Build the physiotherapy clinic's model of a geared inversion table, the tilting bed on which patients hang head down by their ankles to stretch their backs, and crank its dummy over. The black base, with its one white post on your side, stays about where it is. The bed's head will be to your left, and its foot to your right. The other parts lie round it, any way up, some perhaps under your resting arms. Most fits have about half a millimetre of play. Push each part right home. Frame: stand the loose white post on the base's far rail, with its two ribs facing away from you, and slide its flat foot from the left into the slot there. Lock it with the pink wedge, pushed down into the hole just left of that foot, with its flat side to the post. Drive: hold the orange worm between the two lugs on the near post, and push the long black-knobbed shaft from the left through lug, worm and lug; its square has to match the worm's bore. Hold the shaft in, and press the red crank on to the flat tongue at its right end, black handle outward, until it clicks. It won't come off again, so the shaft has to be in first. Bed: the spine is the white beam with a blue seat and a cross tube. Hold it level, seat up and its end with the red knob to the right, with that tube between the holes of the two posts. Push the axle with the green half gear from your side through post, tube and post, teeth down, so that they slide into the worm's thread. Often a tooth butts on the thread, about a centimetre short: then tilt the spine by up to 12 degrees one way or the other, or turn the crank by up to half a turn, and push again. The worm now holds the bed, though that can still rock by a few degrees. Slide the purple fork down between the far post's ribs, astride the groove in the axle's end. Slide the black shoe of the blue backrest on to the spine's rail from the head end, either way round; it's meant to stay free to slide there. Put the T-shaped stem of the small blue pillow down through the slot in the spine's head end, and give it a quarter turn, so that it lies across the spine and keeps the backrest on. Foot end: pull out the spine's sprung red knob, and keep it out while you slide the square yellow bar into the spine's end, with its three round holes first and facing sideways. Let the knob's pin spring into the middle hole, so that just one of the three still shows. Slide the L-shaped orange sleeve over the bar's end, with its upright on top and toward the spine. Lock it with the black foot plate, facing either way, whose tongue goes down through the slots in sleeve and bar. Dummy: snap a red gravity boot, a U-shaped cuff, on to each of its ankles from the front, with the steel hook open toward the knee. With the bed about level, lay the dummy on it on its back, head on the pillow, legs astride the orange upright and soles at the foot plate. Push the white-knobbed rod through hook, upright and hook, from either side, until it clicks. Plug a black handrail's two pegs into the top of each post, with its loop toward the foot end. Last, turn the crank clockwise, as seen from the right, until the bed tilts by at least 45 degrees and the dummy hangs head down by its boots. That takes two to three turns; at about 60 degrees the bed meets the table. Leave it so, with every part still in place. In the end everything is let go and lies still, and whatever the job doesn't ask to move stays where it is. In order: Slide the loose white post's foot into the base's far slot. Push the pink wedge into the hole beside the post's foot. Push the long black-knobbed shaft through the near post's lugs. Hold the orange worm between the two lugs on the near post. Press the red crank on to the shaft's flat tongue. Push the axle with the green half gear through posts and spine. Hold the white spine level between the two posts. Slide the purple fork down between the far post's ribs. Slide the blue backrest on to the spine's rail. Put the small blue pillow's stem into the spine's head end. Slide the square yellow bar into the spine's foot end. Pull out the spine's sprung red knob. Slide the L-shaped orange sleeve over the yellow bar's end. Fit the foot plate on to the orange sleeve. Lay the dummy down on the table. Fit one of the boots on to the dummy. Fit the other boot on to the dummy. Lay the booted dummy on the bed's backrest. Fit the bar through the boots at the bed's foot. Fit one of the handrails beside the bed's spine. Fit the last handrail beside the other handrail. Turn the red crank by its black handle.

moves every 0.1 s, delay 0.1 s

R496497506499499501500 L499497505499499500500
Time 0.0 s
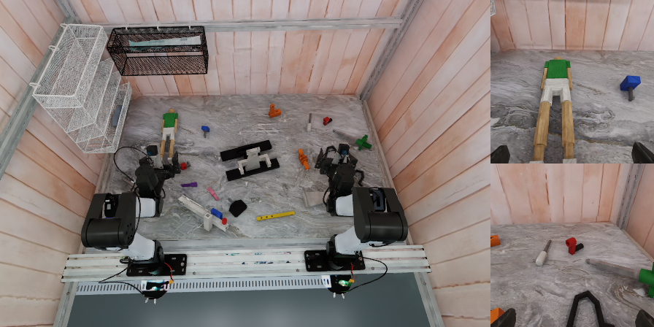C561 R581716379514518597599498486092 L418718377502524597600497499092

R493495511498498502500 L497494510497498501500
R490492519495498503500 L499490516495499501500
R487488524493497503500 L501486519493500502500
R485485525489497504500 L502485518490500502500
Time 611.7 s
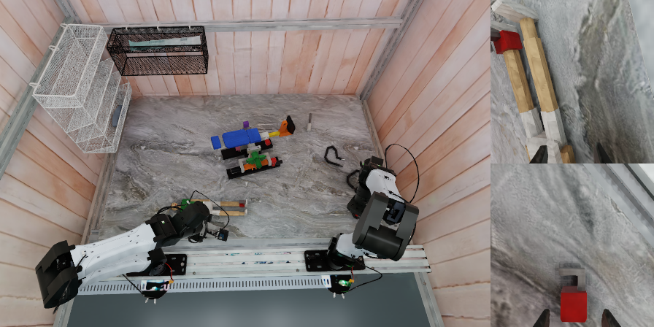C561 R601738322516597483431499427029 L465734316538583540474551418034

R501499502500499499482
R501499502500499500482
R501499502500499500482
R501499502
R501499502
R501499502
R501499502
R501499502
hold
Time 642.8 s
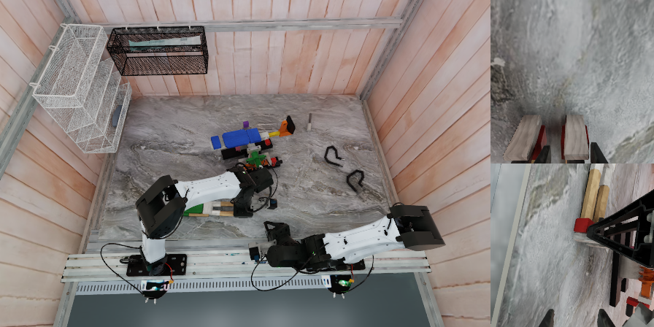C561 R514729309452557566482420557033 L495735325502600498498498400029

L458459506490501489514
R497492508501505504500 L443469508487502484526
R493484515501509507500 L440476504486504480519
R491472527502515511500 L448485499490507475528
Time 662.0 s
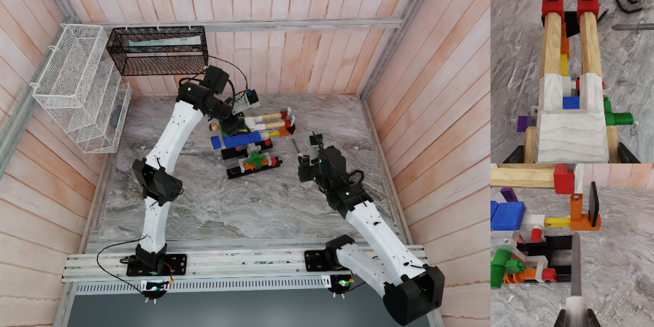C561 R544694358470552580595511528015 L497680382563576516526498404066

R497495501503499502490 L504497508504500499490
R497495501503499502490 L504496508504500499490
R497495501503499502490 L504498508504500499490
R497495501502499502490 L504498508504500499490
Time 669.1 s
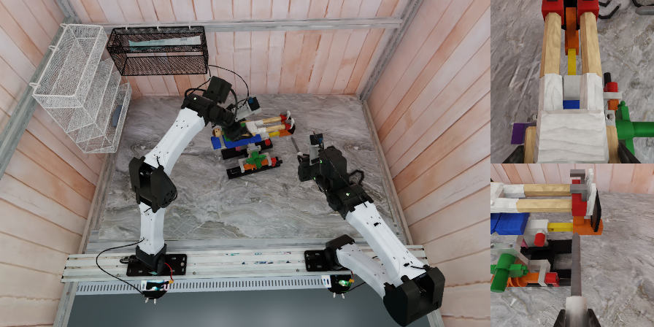C561 R543692358469550581595512529016 L499690385563575520529501404066

L502506500
L502505499
L502505499
L502504499
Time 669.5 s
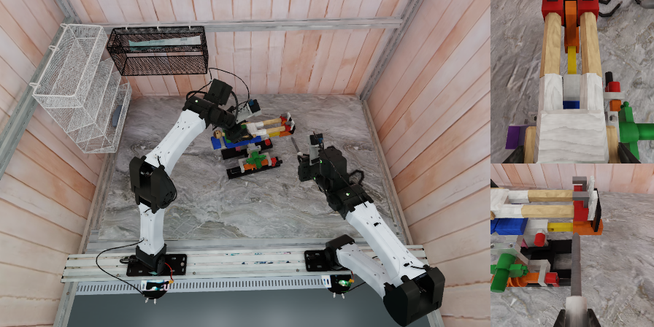C561 R543692358469550581595512529016 L499692385563575521529502404066

L501502498
L500502500500499500490
L498504501
L498504501
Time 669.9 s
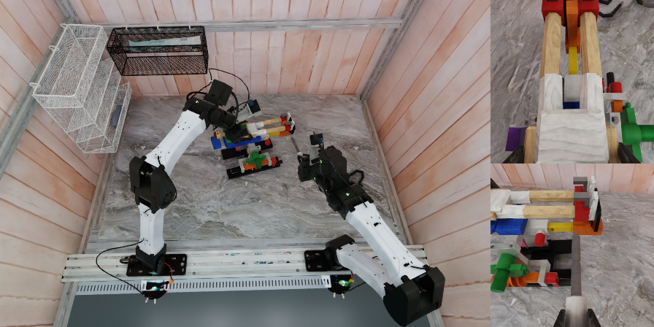C561 R543692358469550581595512529016 L499693385563575521529502404066

L498504501
L499503500
L499503500
L499503499
L499503499
L500503499
L499503499
L499503500
L499503500
L499503499
L500503499
L499504499
L501500498
L503497497500500499490
L502498496
L502500496
L501503496499500499490
L500506497
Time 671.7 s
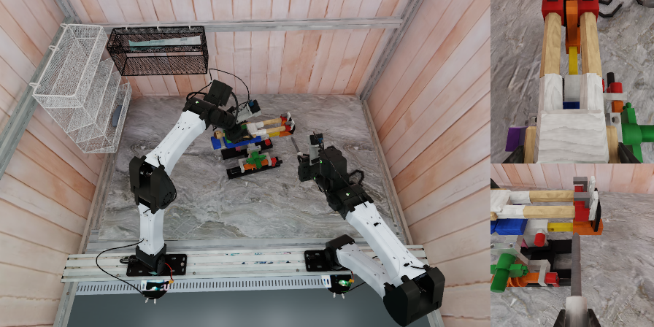C561 R543692358469550581595512529016 L499693385563574521530502404066

L500507497
L500506497
L500503498
L500500498
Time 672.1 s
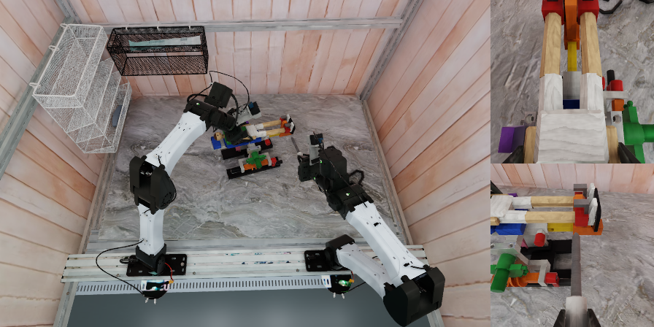C561 R543692358469550581595512529016 L499695385563575521530502404066

L500501499500500500490
L500504499
L499504499
L499504499
L499504499
L500504498
L500504499
L499504499
L499504499
L499504499
L500504498
L500504498
L500504498
L499504499
L499504499
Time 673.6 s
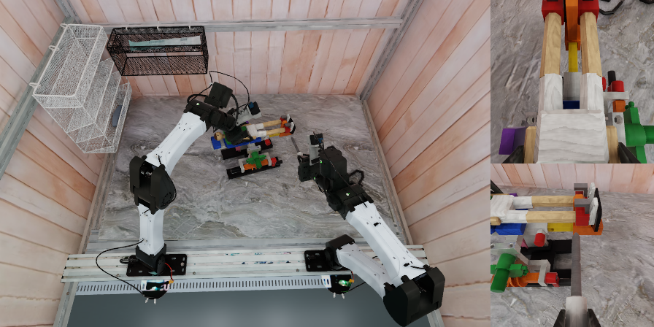C561 R543692358469550581595512529016 L499695385563575521530502404066

L499503499
L500502499
L499502499
hold
hold
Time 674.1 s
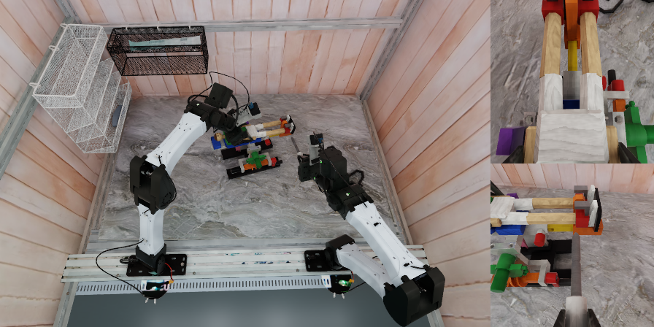C561 R543692358469550581595512529016 L499696385563575521530502404066

hold
hold
hold
hold
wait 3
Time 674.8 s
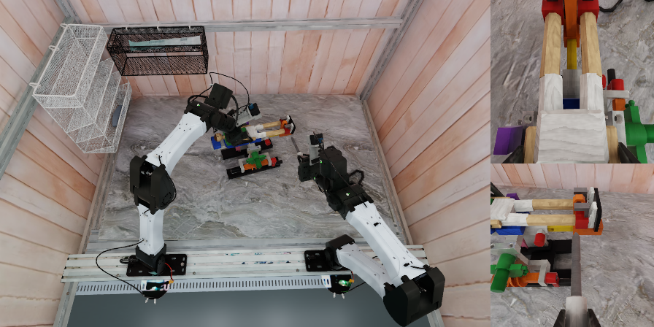C561 R543692358469550581595512529016 L499696385563575521530502404066

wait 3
R499504508
R498508517 L500501501
R497511521501499500490
R497512522
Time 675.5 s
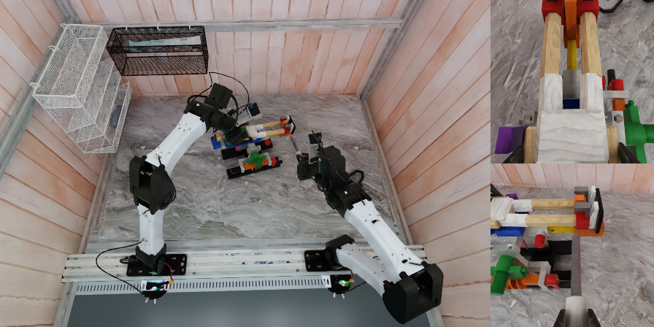C561 R542694360469551580595512529016 L499696385563575521530502404066

R497501519504499500490
R495491517506499500490
R496490515505499500490
R496490514504499500490
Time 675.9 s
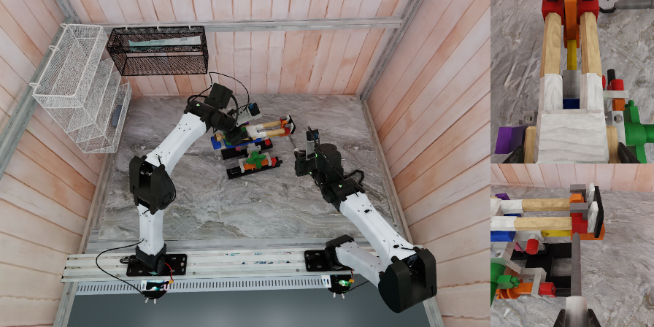C561 R541697365469550581595513529016 L499696385563575521530502404066

R497491512504499500490
R498489510504499500490
R500490505503500499490
R501494501502500498490
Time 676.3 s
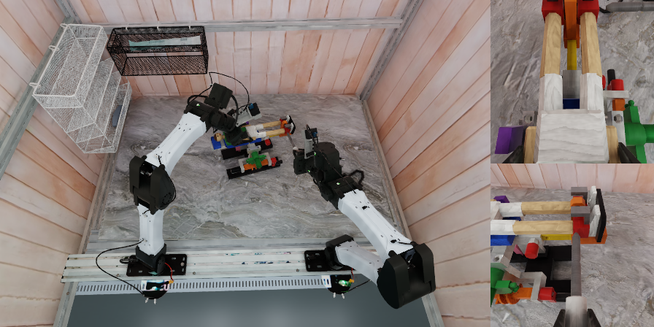C561 R541697367468550581595513529016 L499696385563575521530502404066

R501494501
R500494501
R501494501
R501494501
R502494501
R502494501
R502494501
R501495501
R501495501
R502495501
R502495502
R502495502
R502495501
R501495501
R501495501
R501495501
R502495502 L501500501
R502495502 L501498502501499500490
R502495502 L501499502
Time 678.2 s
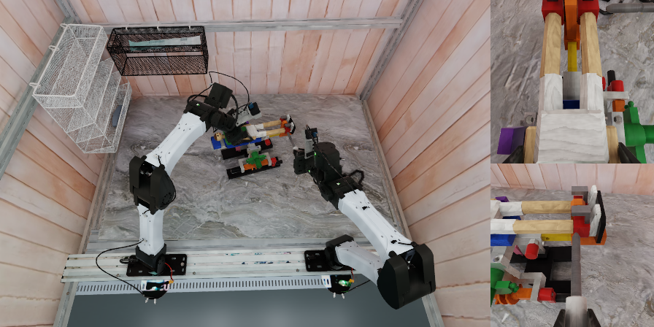C561 R541697367468550581595513530016 L499695385563574521529502404066

R501495501 L500502501
R502496504501500498490 L498504501
R503496507 L497507500498499501490
R503496507 L498507500498499501524
R502498506 L499507500498500501524
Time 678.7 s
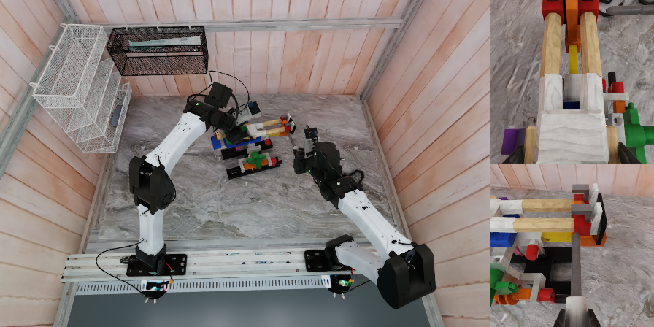C561 R541696367468549581595511530016 L499695385564574522529503404066

R501499505 L499506499499500501521
R500499504 L497509499
R500499504 L496512498497499503500
R500499503 L495513497497499504500
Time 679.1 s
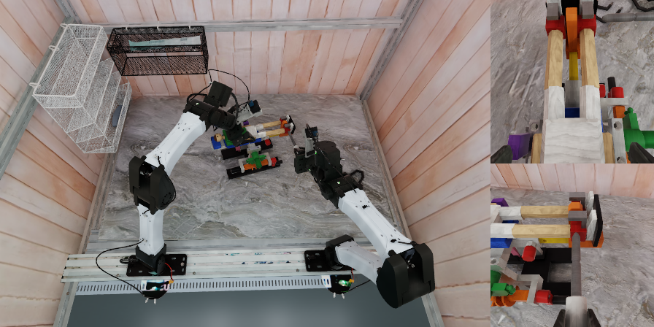C561 R541696368469549581595511530016 L500693386566572522529504404088

R500499503 L492509496496499504500
R500499504 L489505495496499504500
R498498502 L484500493496499504500
R496497501500499501490 L480497491496498504500
R496497501 L478496490496498505500
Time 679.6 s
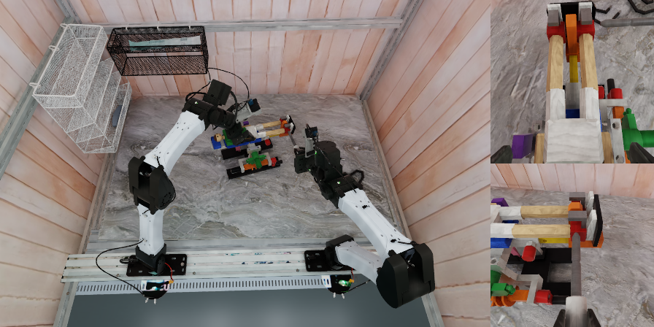C561 R541696368469549581595511530016 L500691386566571522528504404088

R497497502 L478492489496498504500
R498497502 L483492489497499504500
R498497502 L486496490497499503500
R498497502 L489501490497499504500
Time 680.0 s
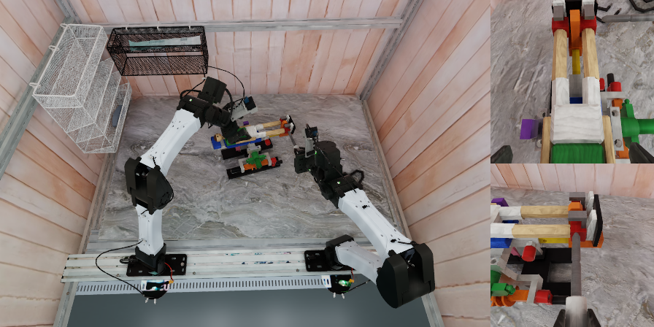C561 R541696368469549581595511530016 L496689386566572522528504404088

R498497502 L490504491496499504500
R498497502 L490505491496498504500
R498498502 L490504492497498504500
L490504493497498504500
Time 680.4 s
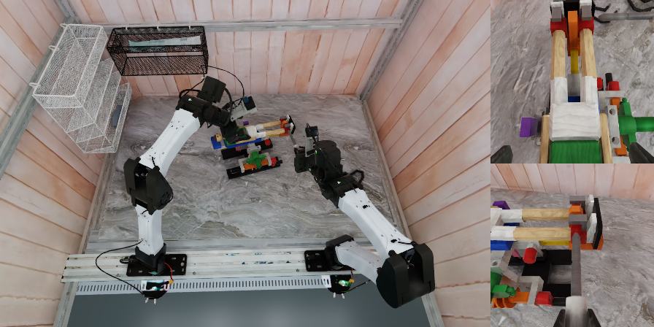C561 R541695368469549582595511530016 L496688385566572522528503404088

R499502500 L490504493497498504500
L490504493497498504500
L490504493497498504500
L490504493497498504500
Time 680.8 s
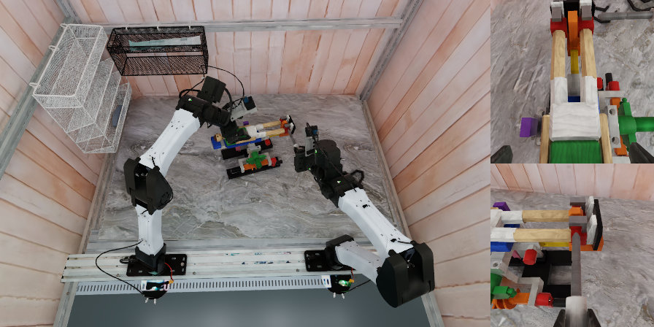C561 R541695368469549582595511530016 L496688385566572521528503404088

L491504494497498503500
L493505496498498503500
L495507498498498503500
L496508499498499503500
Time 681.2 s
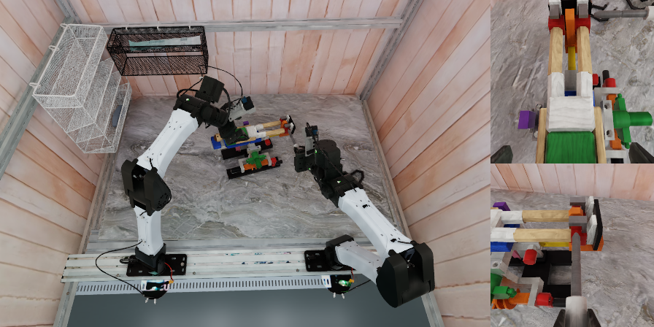C561 R541695368469549582595511530016 L495687384565573521528503404088

L497509499498499503500
L497508499
L498507500
L498507500
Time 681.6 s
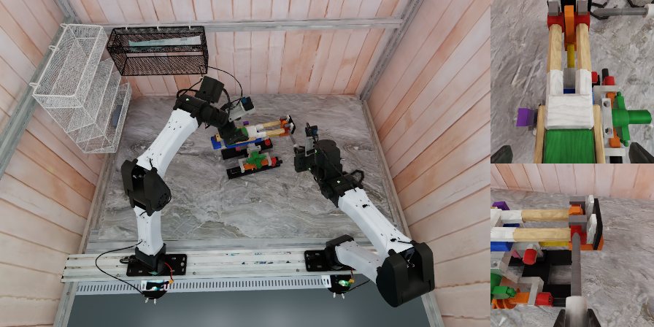C561 R541695368469549581595511530016 L494688383565574521529502404088

L498507501
L498507501
L498507501
L498506501
L498507501
L498507501
L498506501
L498506501
L498506501
R496499507 L498507501
R493498514502501501490 L498507501
R493497517 L499506501
R496494517503501501490 L499506501
R498491516504501501490 L499506501
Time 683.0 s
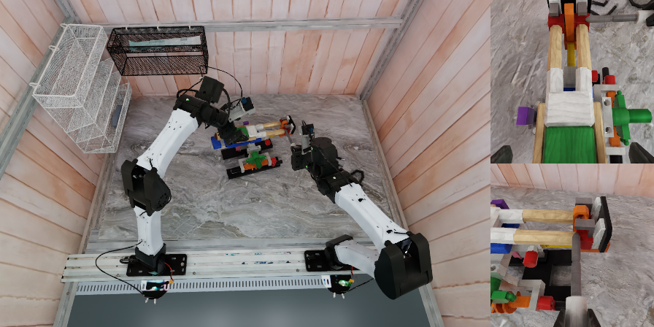C561 R539697371468551580595512530016 L494688383564574521529502404088

R499492515504501501490 L499506500
R500491514504501501490 L499506501
R500489514505501501490 L499506501
R500489513505500501490 L499506501
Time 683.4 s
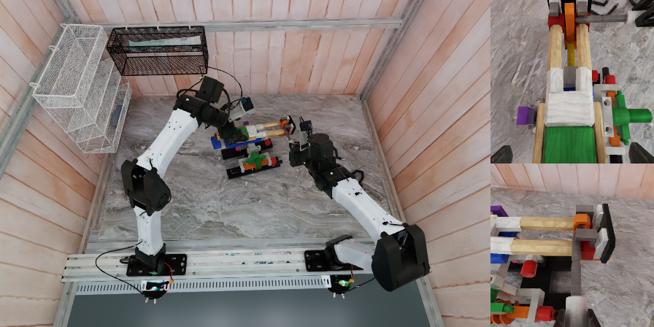C561 R538697374468550580595512530016 L494688383564574521529502404088

R500489513505500501490 L499506500
R499489514505500501490 L499506500
R499489516505500502490 L499506500
R500490514505500502490 L499506500
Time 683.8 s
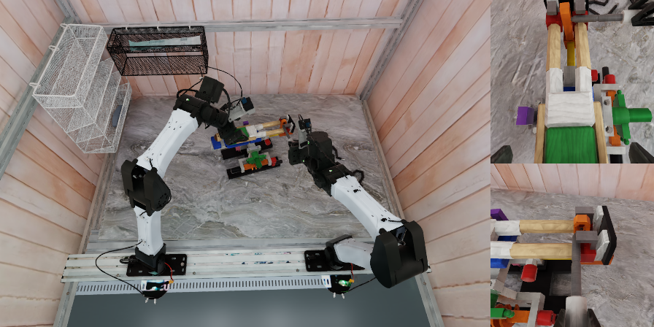C561 R537697376468550580595512530016 L494688383564574521529502404088

R500490512505500501490 L499505500
R501493506504501500490 L500504500
R503496503503501499490 L500503501
R503496503503501500490 L500503501
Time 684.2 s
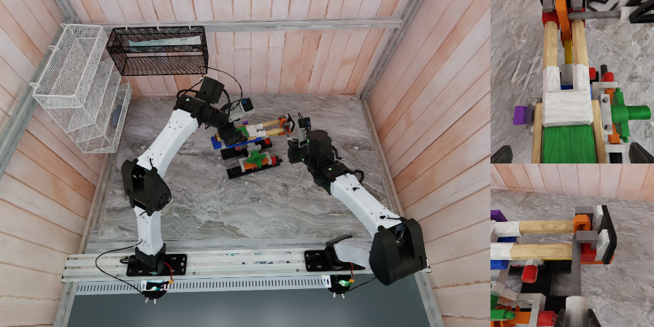C561 R537697376468551580594512531016 L494689383563575521529502404088

R504496503503501500490 L500502500
R503496503 L500502500
R503496503 L500502500
R503496503 L500502500
R503496503 L501503500
R503496503 L500502500
R503496503 L500502500
R503496503 L501502500
R503496503 L501502500
R503496503 L501502500
R504496503503501500490 L501502500
R503496503 L501502500
R502496503 L501502500
R503496499501499499490 L500502500
R504496495499496498490
R507498493498496498490 L501502500
R510500492498497497490
R508500493499498498490
R505500494
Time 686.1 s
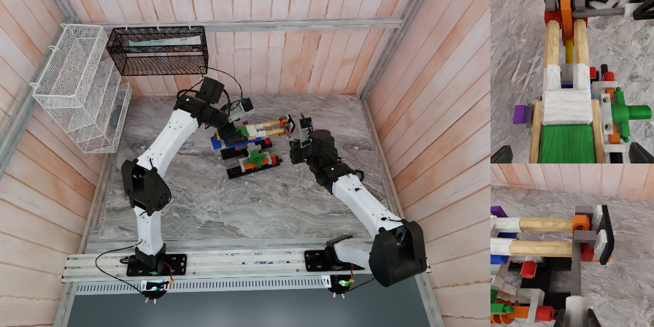C561 R538697376466552579594512532016 L494689383563575521529502404088

R503501495
R503502495
R503499497500501499490
R503496499501502499490
R503496499
R504496499
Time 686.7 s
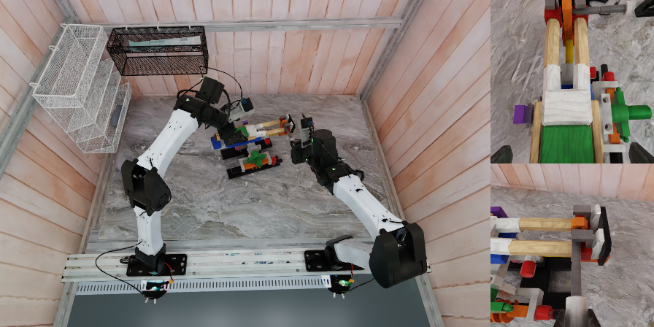C561 R539696375466551579594511533016 L494689383563575521529502404088

R504496500
R504496499
R504496499
R504496499
R504496499
R504496499
R503497499
R502498499
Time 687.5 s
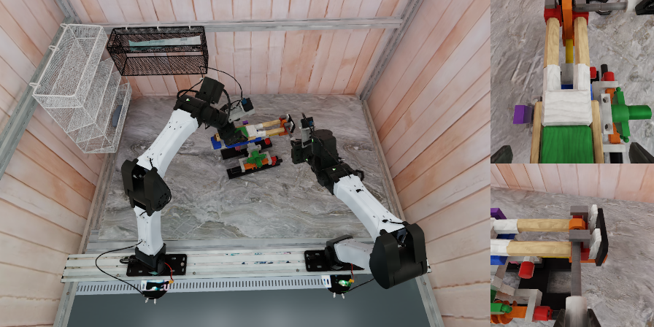C561 R539695376467551580594511532016 L494689383563575521529502404088

hold
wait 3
R497498503
R493497507501499499490
R493497509502500499490
